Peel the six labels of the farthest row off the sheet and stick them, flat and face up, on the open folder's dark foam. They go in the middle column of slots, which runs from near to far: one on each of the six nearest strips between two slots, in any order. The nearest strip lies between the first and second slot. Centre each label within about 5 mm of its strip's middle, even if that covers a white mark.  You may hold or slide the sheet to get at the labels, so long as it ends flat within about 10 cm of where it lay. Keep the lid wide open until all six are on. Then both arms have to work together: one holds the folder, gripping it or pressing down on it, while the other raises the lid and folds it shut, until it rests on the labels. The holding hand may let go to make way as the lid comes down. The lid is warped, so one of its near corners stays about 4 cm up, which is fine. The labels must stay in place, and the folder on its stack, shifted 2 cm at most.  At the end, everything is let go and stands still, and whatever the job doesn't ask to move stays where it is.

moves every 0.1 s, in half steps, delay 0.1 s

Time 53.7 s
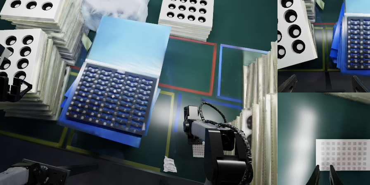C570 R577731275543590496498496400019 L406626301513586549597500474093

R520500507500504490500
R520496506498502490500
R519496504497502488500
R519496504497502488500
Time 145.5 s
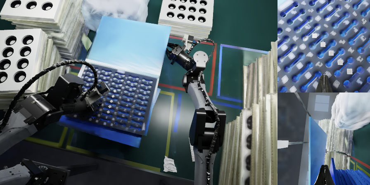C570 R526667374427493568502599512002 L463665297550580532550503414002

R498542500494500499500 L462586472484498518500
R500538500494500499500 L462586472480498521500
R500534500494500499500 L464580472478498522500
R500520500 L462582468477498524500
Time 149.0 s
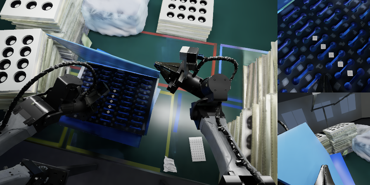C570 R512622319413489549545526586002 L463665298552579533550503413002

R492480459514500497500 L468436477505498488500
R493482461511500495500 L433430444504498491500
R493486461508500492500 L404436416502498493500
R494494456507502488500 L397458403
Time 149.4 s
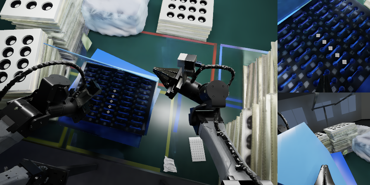C570 R511623315413489548545522586002 L458656294556575536552503414002

R493502454505502486500 L402480402
R491512455503502485500 L414498407493506504500
R492520457500502484500 L417504411491506504500
R491536455499502478500 L424504413491506504500
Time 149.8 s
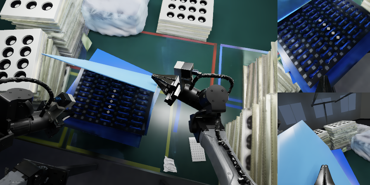C570 R509626310413494549547517586002 L442649282556573539554504416002

R490550451498502474500 L433502417492508502500
R491562447496502468500 L455506431492510502538
R491570445496502464500 L470506445494510501538
R491576447493502461500 L490504459496512499519
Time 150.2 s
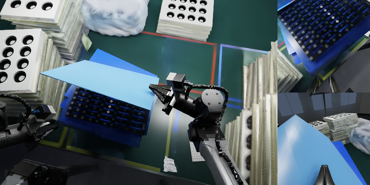C570 R508634304413506550550512586002 L431648273554574540555504417030

R494580448493500461500 L498502474496510499500
R498578455493500461500 L500500484498506499500
R501576461493500463500 L501498487
R502566467493500469500 L502496491
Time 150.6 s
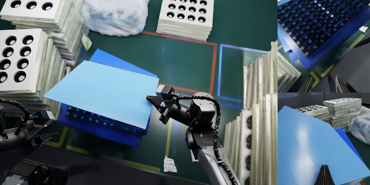C570 R506647299417524550552504585002 L430649270555575536552503415040

R503556470493500473500 L502496493
R502542473493500479500 L501494494
R502534475494498483500 L501494496
R501528477493498487500 L500496498
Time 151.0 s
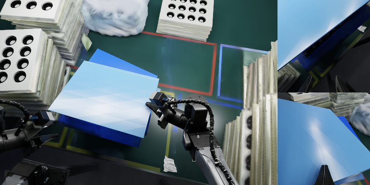C570 R505656296421537549552500585002 L430649269556575535551502414040

R501526479491498490500
R502522481492500492500
R500522484492500494500
R501520485492500494500
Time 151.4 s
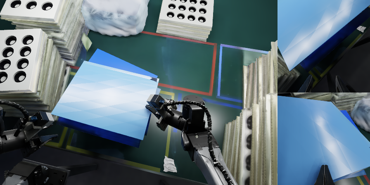C570 R506660295423543548552498585002 L430649269556575535551502414040

R501522485490498494500
R499518486491498496500
R499514486491500498500
R499514486490500500500
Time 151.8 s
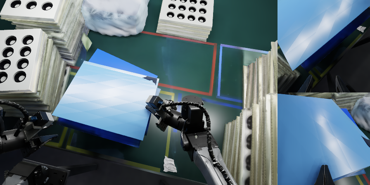C570 R506661295424544548551496586002 L430649269556575535551502414040

R501514485490500500500
R499514486490500500500
R499514486490500500500
R499514486490500500500
R499514486490500500500
R499514488490500500500
R499514488492500500500
R499512488492500500500
R500510490492500500500
R500510490494500499500
R502496489494500499500
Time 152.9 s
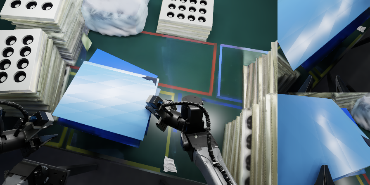C570 R506661295424545548552496585002 L430649269556575535551502414040

R504480489494498499500
R517450484494498499500
R531418482
R536410485
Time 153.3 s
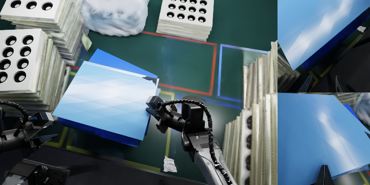C570 R506661291425550544552503585002 L430649269556575535551502414040

R536400497515498505500
R537396499522496505540
R543396498524496505540
R538400503526494504529
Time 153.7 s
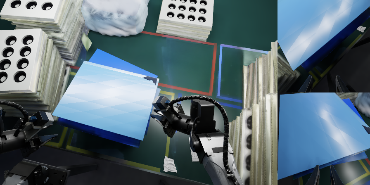C570 R512655287426554541553509584031 L430649269556575535551502414040

R530406505528494506509
R514422509528492506500
R507432513528494506500
R505432519530494505500
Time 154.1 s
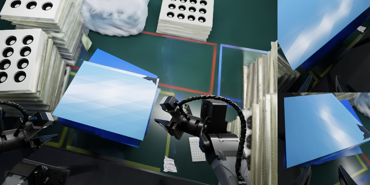C570 R516651285426554540553510584049 L430649269556575535551502414040

R504430524532496505500
R504430524532496505500
R504430526532496505500
R504436524530496503500
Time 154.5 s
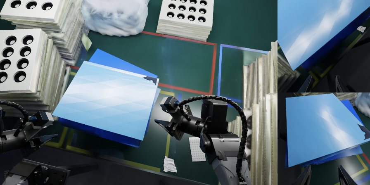C570 R516650285425553541552509585049 L430649269556575535551502414040

R501454520523496503500
R501478512513498501500
R499496506
hold
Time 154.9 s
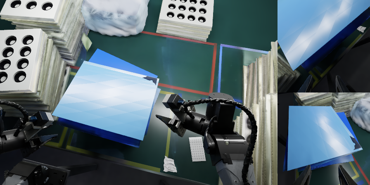C570 R516642288424547545551500586049 L430649269556575535551502414040

hold
R500504502
R502504500
R502504500
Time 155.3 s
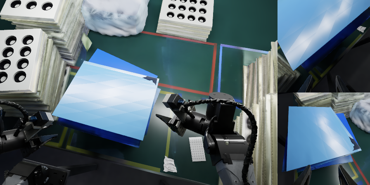C570 R516642288424546545551499586049 L430649269556575535551502414040

R502504500
R502504500
R500504500
R500504500
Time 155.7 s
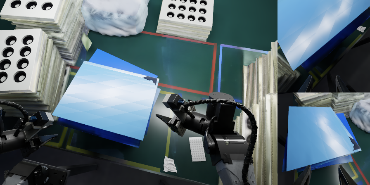C570 R516642288424546545551499586049 L430649269556575535551502414040

R500504500
R500504500
hold
hold
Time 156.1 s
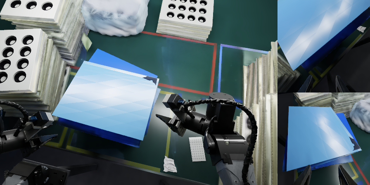C570 R516642288424546545551500586049 L430649269556575535551502414040

hold
hold
hold
hold
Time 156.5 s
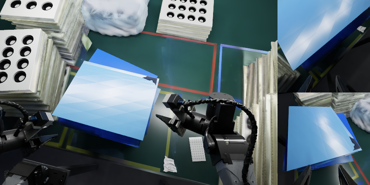C570 R516642288424546545551500586049 L430649269556575535551502414040

done
